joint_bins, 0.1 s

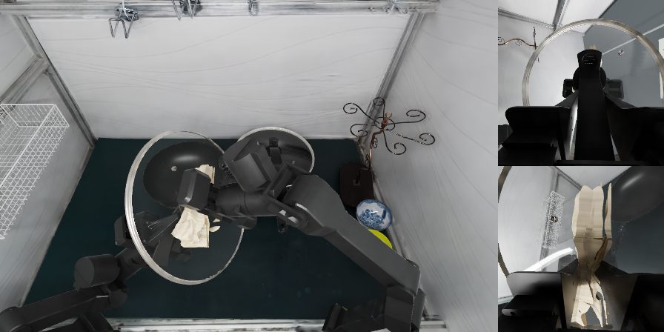R joints 58 81 105 -57 -10 62, 175 31 409, 30 79 -54, 17 -60 -79, 18. L joints -42 60 14 83 22 -109, 166 69 358, 30 -77 57, -15 55 82, 26. Camera -136 -66 890, 65 -2 -76, -2 -100 0

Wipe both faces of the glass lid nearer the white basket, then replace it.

126 125 121 130 126 127 0 128 128 128 128 128 128 0
